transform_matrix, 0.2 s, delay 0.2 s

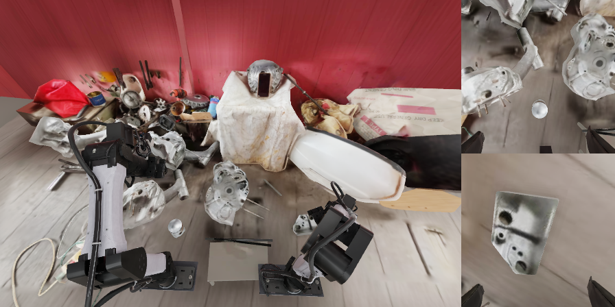R 205 -379 116, 24 -1 -97, -91 -36 -22, 92. L 271 276 417, 48 -1 -88, 0 -100 1, 92. Camera -124 -36 943, 68 5 -74, 4 -100 -3
right matrix: 0.344 -0.908 0.240 0.205 -0.934 -0.358 -0.013 -0.379 0.098 -0.219 -0.971 0.116; gripper: 0.092
left matrix: 0.878 -0.003 0.478 0.271 0.003 -1.000 -0.013 0.276 0.478 0.013 -0.878 0.417; gripper: 0.092

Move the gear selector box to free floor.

right matrix: 0.086 -0.975 0.207 0.225 -0.996 -0.081 0.032 -0.388 -0.014 -0.209 -0.978 0.083
